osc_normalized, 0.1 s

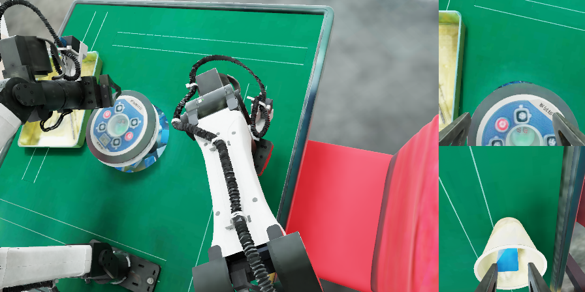R 298 -16 350, -3 -1 -100, -13 -99 2, 32. L 364 356 423, 48 14 -87, 25 -97 -2, 90. Camera 173 -168 956, 22 34 -91, 29 -92 -27

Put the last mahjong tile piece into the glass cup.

[0.000, -0.032, 0.123, 0.000, 0.000, 0.000, 0.15, -0.033, -0.170, 0.001, -0.009, 0.020, -0.067, -0.91]
